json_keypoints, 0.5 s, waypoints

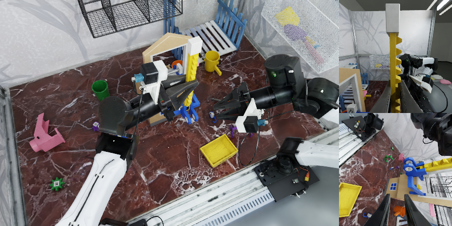R 166 -92 270, 30 85 -43, 58 19 79, 30. L 197 -3 412, 2 -97 26, -100 -2 0, 16. Camera -105 181 857, 47 -21 -86, -40 -92 0
{"right": {"points": [130.0, -193.7, 322.0, 151.4, -96.4, 250.8, 180.4, -86.8, 289.8]}, "left": {"points": [194.6, 112.5, 380.7, 179.3, -3.8, 411.6, 215.5, -3.0, 411.5]}}

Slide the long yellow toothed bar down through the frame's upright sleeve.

{"right": {"points": [130.0, -193.1, 322.8, 151.2, -95.9, 251.1, 180.6, -86.2, 290.4]}, "left": {"points": [193.2, 113.0, 384.4, 186.0, -2.6, 417.2, 206.0, -2.1, 417.4]}}
